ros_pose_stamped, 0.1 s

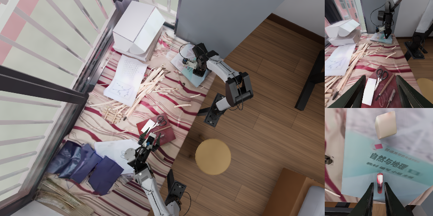R 220 -476 31, 2 0 -100, 6 -100 0, 24. L 292 -19 185, 0 -92 -38, -100 1 0, 65. Camera 284 -99 1127, 3 -6 -100, -89 -45 0
right_pose: {position: {x: 0.2200, y: -0.4764, z: 0.0308}, orientation: {x: -0.999, y: -0.031, z: -0.012, w: 0.000}}
right_gripper: {position: 0.0239}
left_pose: {position: {x: 0.2916, y: -0.0194, z: 0.1854}, orientation: {x: 0.585, y: -0.591, z: 0.393, w: 0.393}}
left_gripper: {position: 0.0650}

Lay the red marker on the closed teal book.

right_pose: {position: {x: 0.2213, y: -0.4797, z: 0.0357}, orientation: {x: -1.000, y: -0.031, z: -0.005, w: -0.003}}
right_gripper: {position: 0.0250}
left_pose: {position: {x: 0.2916, y: -0.0193, z: 0.1851}, orientation: {x: 0.585, y: -0.591, z: 0.393, w: 0.393}}
left_gripper: {position: 0.0653}
